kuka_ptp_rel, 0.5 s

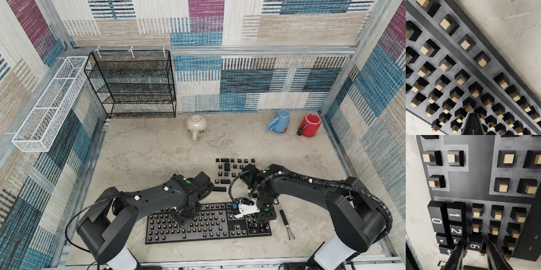R joints 37 95 55 -59 -5 -55, 179 -150 33, -18 -1 -98, 98 4 -18, 26. L joints -46 94 54 -51 0 -93, 182 120 29, -3 1 -100, 74 -68 -3, 0. Camera -117 55 899, 63 0 -78, -2 -100 -2

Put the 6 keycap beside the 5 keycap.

R: PTP_REL {A1 -0.11, A2 0.04, A3 0.55, A4 -0.69, A5 0.10, A6 -0.36}
R: GRIP(0.0)
L: PTP_REL {A1 -0.01, A2 0.03, A3 -0.03, A4 0.05, A5 0.00, A6 -0.01}
